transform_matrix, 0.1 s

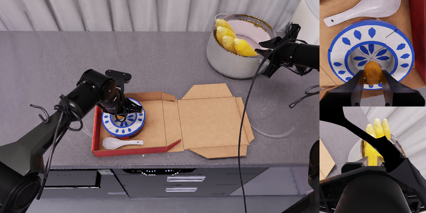R 505 -340 212, 75 39 -54, 66 -50 56, 17. L 359 112 89, 25 -7 -96, 27 96 0, 27. Camera -8 -2 711, 52 -2 -85, -3 -100 0
right matrix: 0.055 0.661 0.748 0.505 0.774 -0.502 0.386 -0.340 0.631 0.558 -0.539 0.212; gripper: 0.017
left matrix: -0.928 0.273 0.254 0.359 0.263 0.962 -0.073 0.112 -0.264 -0.001 -0.965 0.089; gripper: 0.027

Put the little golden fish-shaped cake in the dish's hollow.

right matrix: 0.057 0.661 0.748 0.506 0.773 -0.504 0.387 -0.340 0.632 0.556 -0.539 0.212; gripper: 0.016
left matrix: -0.926 0.277 0.256 0.358 0.267 0.961 -0.071 0.109 -0.266 0.003 -0.964 0.074; gripper: 0.000
